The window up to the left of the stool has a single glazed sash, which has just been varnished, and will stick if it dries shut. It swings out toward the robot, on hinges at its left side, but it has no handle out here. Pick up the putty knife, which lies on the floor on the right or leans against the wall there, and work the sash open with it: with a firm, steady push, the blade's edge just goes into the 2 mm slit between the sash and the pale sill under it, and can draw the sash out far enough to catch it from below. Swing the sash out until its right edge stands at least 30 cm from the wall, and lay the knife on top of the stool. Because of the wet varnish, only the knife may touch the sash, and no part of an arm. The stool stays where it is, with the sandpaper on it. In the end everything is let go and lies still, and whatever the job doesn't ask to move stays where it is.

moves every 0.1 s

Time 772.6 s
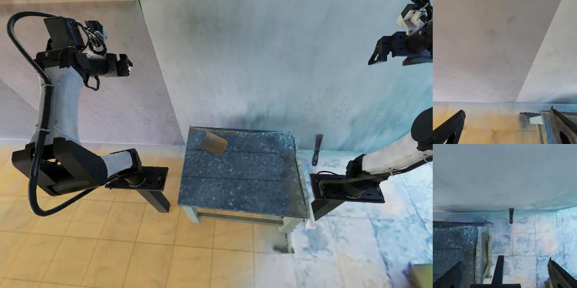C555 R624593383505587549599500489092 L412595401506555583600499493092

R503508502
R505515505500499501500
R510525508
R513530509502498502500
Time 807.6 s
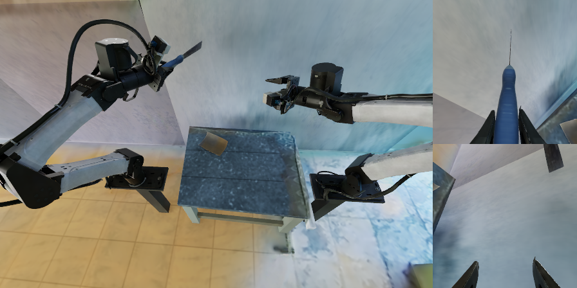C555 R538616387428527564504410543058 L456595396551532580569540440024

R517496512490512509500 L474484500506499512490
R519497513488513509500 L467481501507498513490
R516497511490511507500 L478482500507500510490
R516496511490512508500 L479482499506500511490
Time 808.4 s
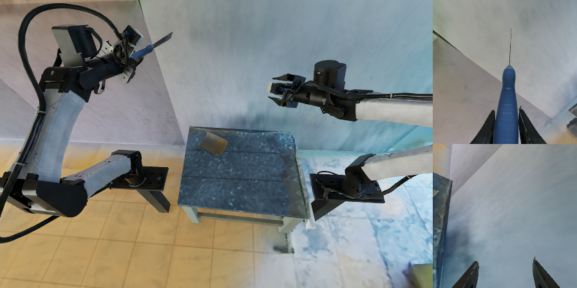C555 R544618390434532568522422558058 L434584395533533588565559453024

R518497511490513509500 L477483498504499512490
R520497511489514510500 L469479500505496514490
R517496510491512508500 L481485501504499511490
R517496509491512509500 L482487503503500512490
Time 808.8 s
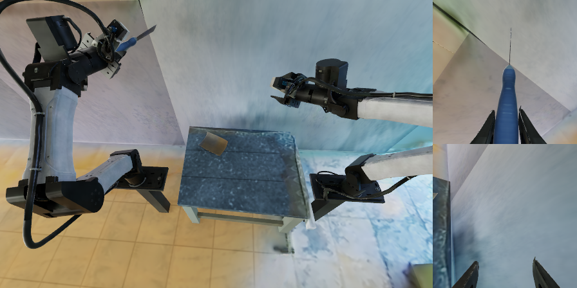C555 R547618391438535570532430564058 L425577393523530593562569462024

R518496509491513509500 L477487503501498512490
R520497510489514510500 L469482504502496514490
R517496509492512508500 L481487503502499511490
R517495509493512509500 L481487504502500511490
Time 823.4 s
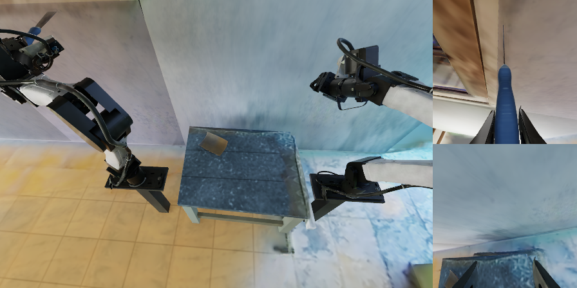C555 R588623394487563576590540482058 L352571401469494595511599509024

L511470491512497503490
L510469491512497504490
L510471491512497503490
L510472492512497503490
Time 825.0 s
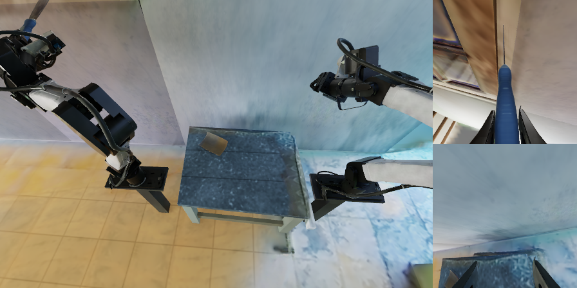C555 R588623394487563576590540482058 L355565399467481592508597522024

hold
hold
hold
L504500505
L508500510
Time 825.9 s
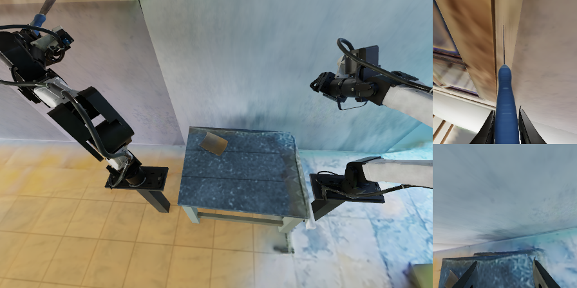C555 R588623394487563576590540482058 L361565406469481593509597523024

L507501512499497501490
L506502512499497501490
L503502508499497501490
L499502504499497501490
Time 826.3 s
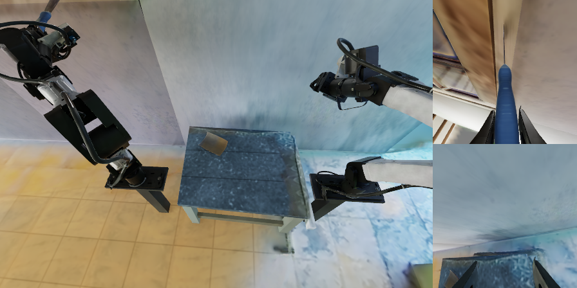C555 R588623394487563576590540482058 L363564408468481593508597523024

L500499505500498502490
L502495505502499503490
L504492505503500505490
L505489505504500506490
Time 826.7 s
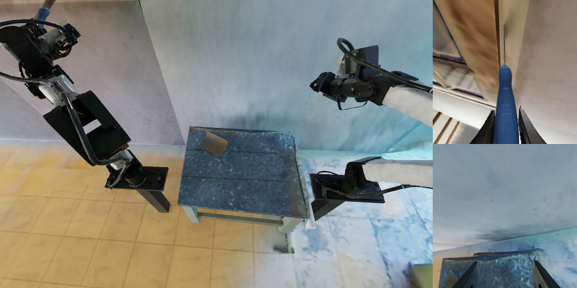C555 R588623394487563576590540482058 L364561408467477592505596526023

L505491505503500505490
L504492504503500505490
L503491503503500505490
L503487500505500506490
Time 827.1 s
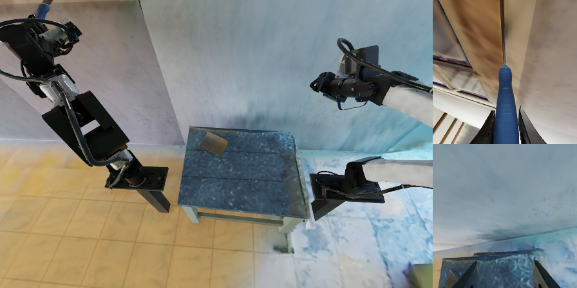C555 R588623394487563576590540482058 L365560409468474591502596528023

L505482499506500507490
L506479497508500508490
L506480496507501507490
L506481496507501506490
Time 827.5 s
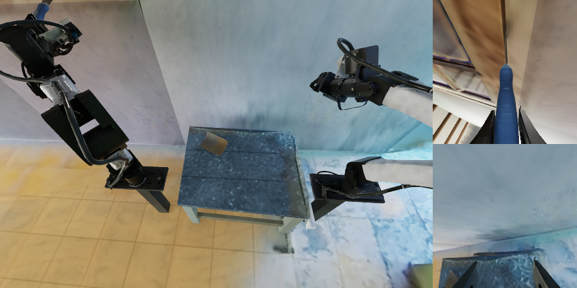C555 R588623394487563576590540482058 L365559409468472590499596529023

L506481493506501505490
L506482490506501505490
L506481486506502505490
L507481483506502505490
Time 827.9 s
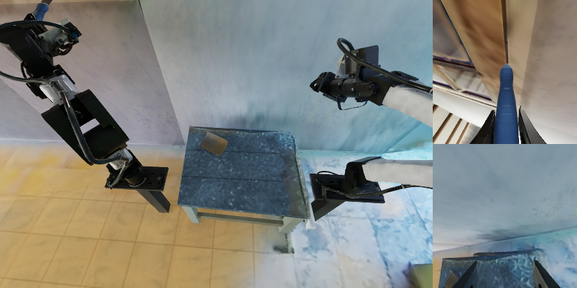C555 R588623394487563576590540482058 L365559408469471591498596529023

L507481478506502505490
L507481475506502504490
L508481473507501503490
L507481473507501502490
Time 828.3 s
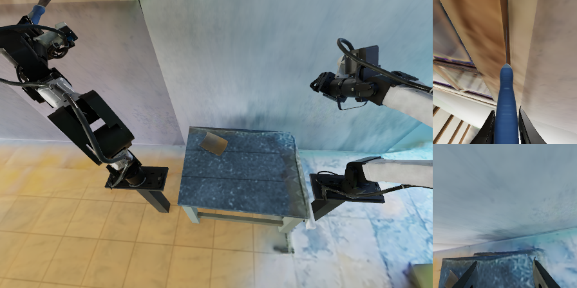C555 R588623394487563576590540482058 L364559404470471591497596529023

L507481474507501502490
L507480475507501502490
L507480477507501502490
L507480479507500503490
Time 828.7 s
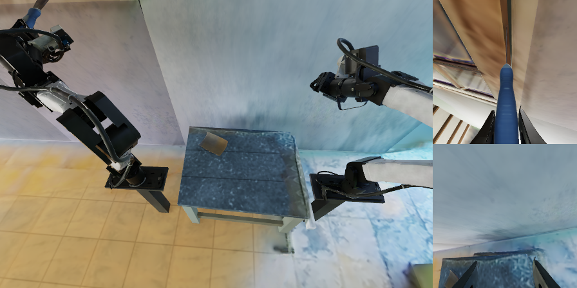C555 R588623394487563576590540482058 L363559400470471591498596529023

L508479481507500503490
L508480483507500503490
L509486486507500503490
L509493487507499503490
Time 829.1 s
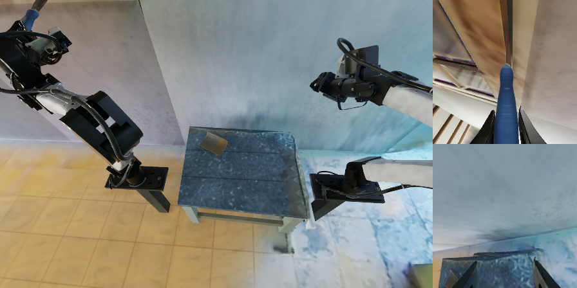C555 R588623394487563576590540482058 L363559398471470591497595530023

L510505489507499502490
L510516491506500501490
L513524499507500497490
L514531508508499492490
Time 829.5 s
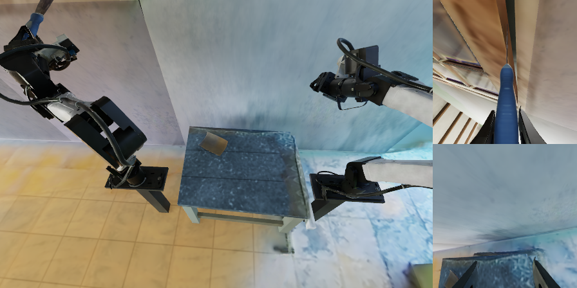C555 R588623394487563576590540482058 L368561396472461588493592538023

L517534517510497487490
L513535520510495484490
L503530515508492485490
L497528512506491485490
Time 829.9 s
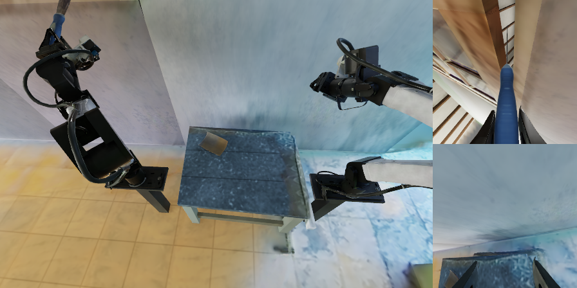C555 R588623394487563576590540482058 L377566402471453583502587550023

L496529512504491486490
L498529513503492487490
L497528511502493489490
L496527509500493491490
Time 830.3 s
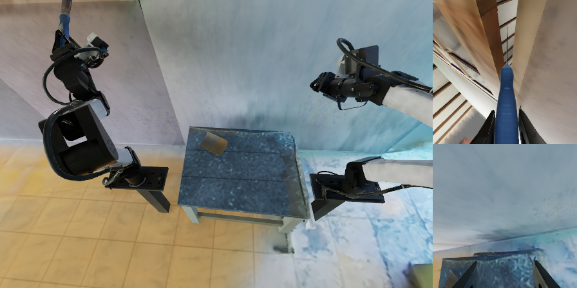C555 R588623394487563576590540482058 L380569406463449578508582557023

L494525506498495493490
L495523506497496494490
L498522507498497495490
L501523509498498495490
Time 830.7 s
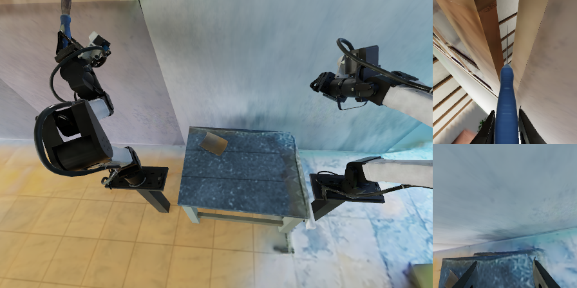C555 R588623394487563576590540482058 L380570407459448575510579560023

L501525510497498495490
L501524509497497495490
L500522507497497496490
L498521505495498498490
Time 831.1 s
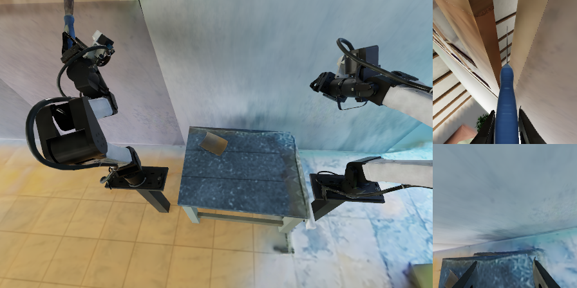C555 R588623394487563576590540482058 L381571409457447573512577563023

L497520504495498499490
L498519504495499499490
L498520504494499499490
L498520504494499500490
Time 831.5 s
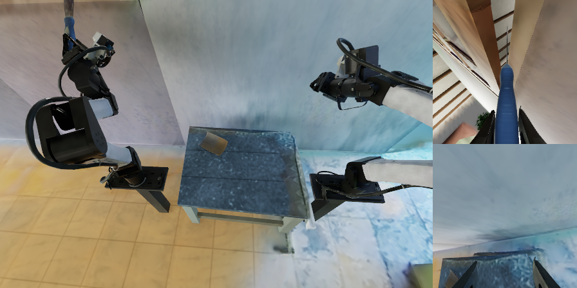C555 R588623394487563576590540482058 L381573409455449573512578562023

L499515504495499500490
L499509503497500500490
L500503501
hold
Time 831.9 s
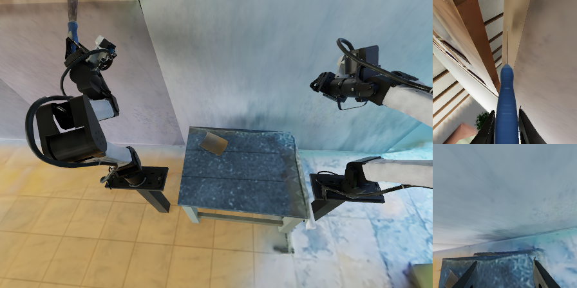C555 R588623394487563576590540482058 L381576409455451575512579559023

hold
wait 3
L500491501
L500481501
L501469500501499500490
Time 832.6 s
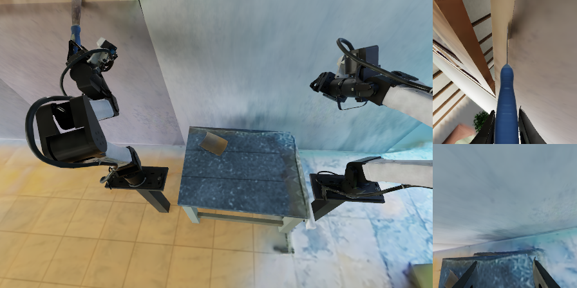C555 R588623394487563576590540482058 L380578411454457577514583554023

L503451496506499501490
L504449496507499502490
L504455496506500502490
L504467496506500501490
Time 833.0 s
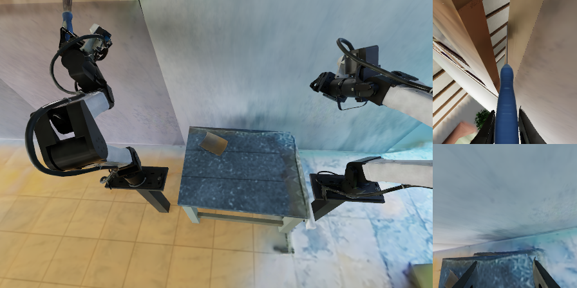C555 R588623394487563576590540482058 L380569412453455576513582556023

L505474496506500501490
L504481493505500501490
L501482488505500500490
L500483482505500500490
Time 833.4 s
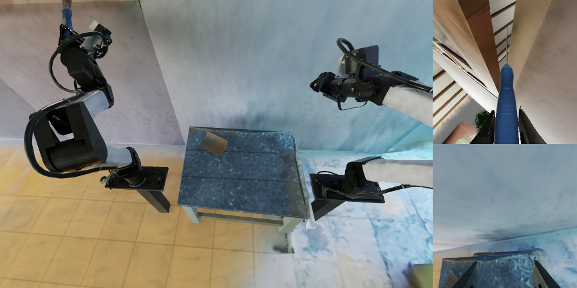C555 R588623394487563576590540482058 L381567411453454576513581557023

L500485477506501499490
L498490475506501498490
L497497475504502497490
L496495473506502496490
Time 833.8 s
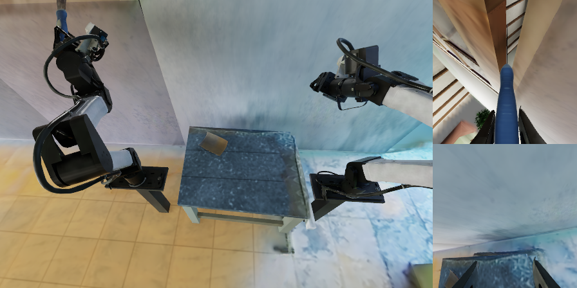C555 R588623394487563576590540482058 L381566405453454575514580558023

L497493471507502496490
L498491471507502496490
L497490470508501496490
L497490469508501496490
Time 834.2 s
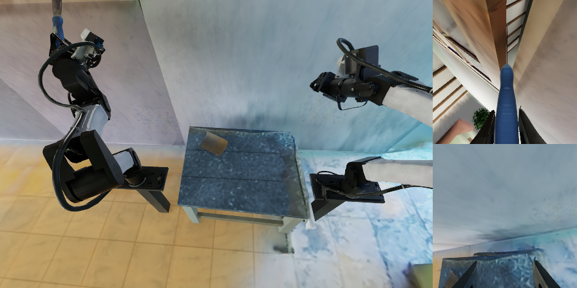C555 R588623394487563576590540482058 L380567398452454575516579559023

L497490469509501496490
L497490469509501496490
L496490470509500495490
L497490470508500495490
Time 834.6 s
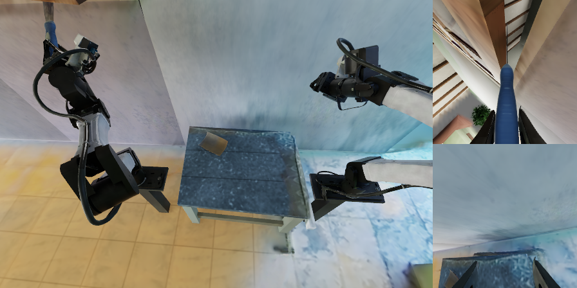C555 R588623394487563576590540482058 L378568390450454573518577561023

L497490471508501495490
L497491471508501495490
L497491472509501495490
L497492473509501495490
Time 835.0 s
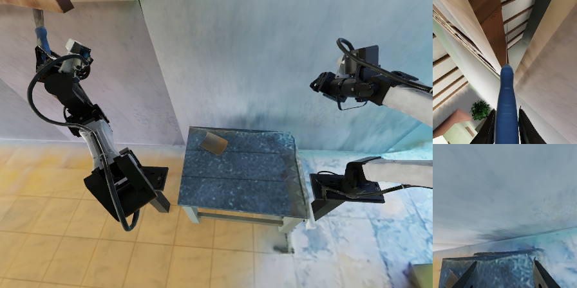C555 R588623394487563576590540482058 L376568382446453570520574564023

L498492474508501495490
L498492474508501495490
L499492474508501496490
L500490474508501496490
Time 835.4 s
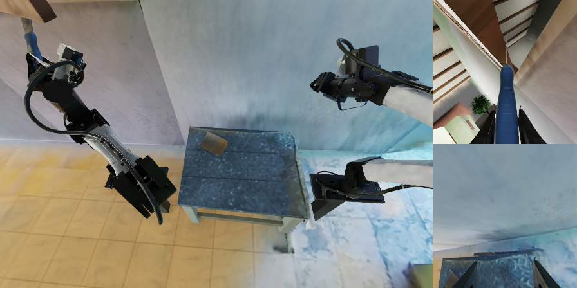C555 R588623394487563576590540482058 L374568374443453567521570568023

L501490475506501496490
L502491478506502496490
L503490480505503496490
L504490483504503497490
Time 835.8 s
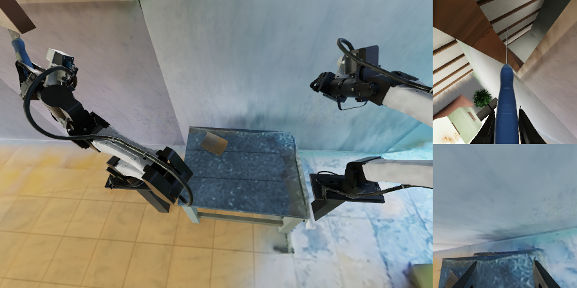C555 R588623394487563576590540482058 L372568366437453562521567571023

L505490485504504497490
L507488488504504498490
L507489489503504498490
L508488489503504498490
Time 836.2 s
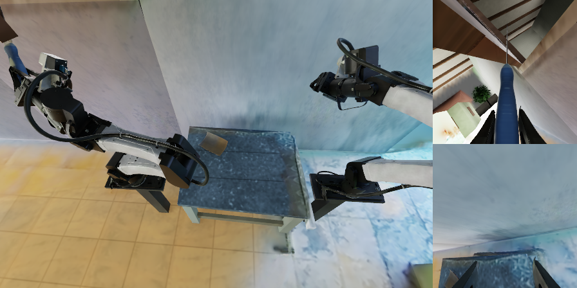C555 R588623394487563576590540482058 L370569361435455561522565573023

L508488489503504498490
L509487492503504499490
L509486494502504499490
L510485496502504501490
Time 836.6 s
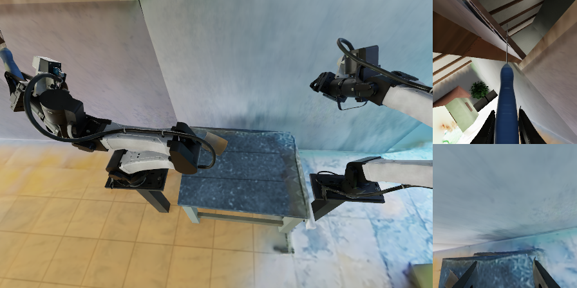C555 R588623394487563576590540482058 L369569357433457560525563573023

L510485496502503502490
L509486496502503501490
L507487495
L507487495502501500490
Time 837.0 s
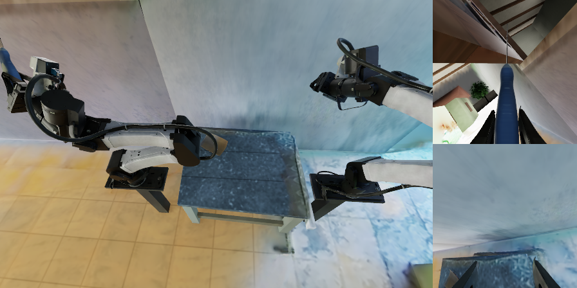C555 R588623394487563576590540482058 L369568356433457560525563574023

L506488496
L506489497
L506488497
L506488498
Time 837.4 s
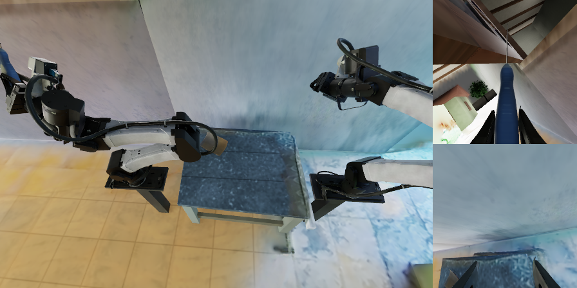C555 R588623394487563576590540482058 L369568355432457560526562574023

L505489498
L505490499
L504491499
L503490499
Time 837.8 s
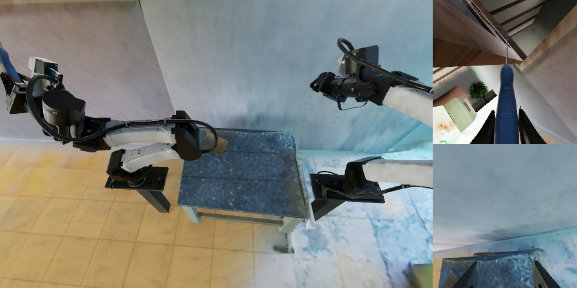C555 R588623394487563576590540482058 L370568355433457561526562574023

L503490499
L503491499
L502494499
L501497499
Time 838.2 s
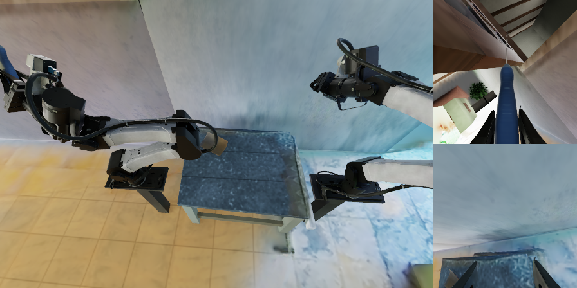C555 R588623394487563576590540482058 L371566354433456560526562574023

L501498500
hold
hold
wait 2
L497504499501500497490
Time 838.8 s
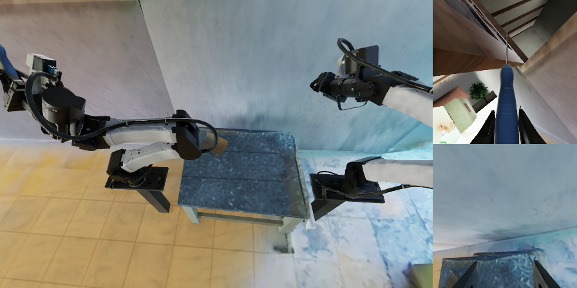C555 R588623394487563576590540482058 L371565354434456560526562574023

L494509499501499494490
L489518500501500488490
L488523500501500486490
L493526505499502486490
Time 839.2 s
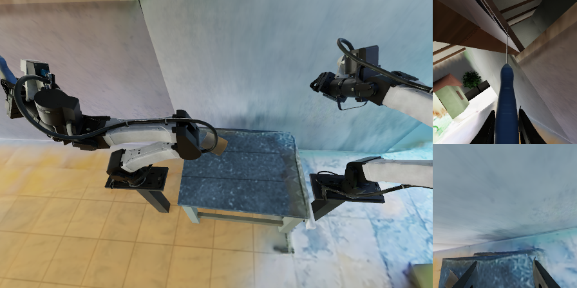C555 R588623394487563576590540482058 L366573354427467559536555575023

L497528510497504486490
L507527519493509490490
L515523525490512495490
L516513521491510500490
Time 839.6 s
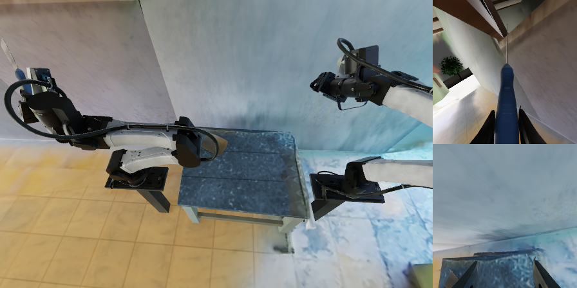C555 R588623394487563576590540482058 L366584360428483567553550569023

L520512522490511502490
L523516524489513502490
L521514521490512503490
L522516520489512503490
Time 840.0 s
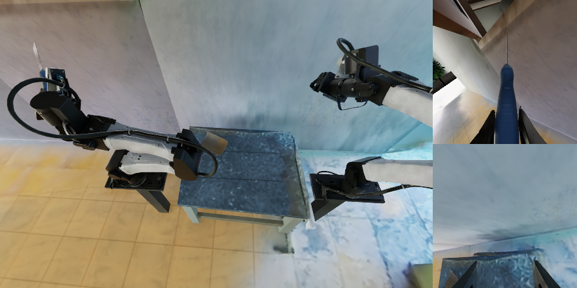C555 R588623394487563576590540482058 L372590367438493578564553556023

L525520521488514502490
L523515518490512503490
L524515516490513504490
L527518516489514503490
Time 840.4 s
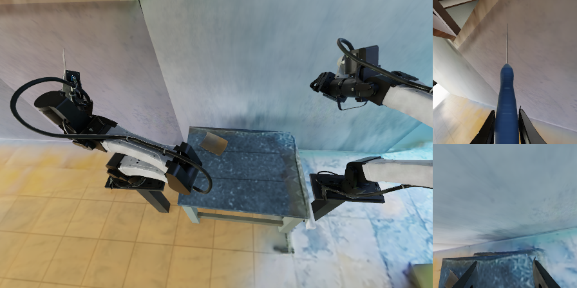C555 R588623394487563576590540482058 L379598373450505587574554540023

L523516514491512503490
L525515513491513503490
L527519512490514502490
L523516510491512502490
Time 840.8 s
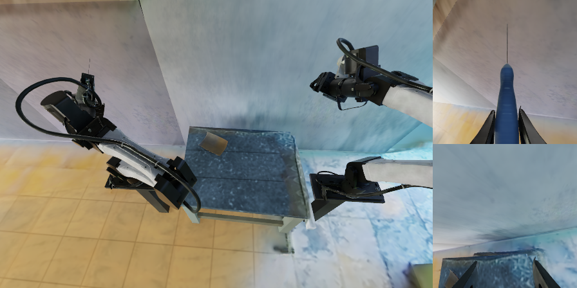C555 R588623394487563576590540482058 L387606378464516592581555522023

L525516509491513503490
L528520509490515501490
L523517508492513501490
L523518507492514501490
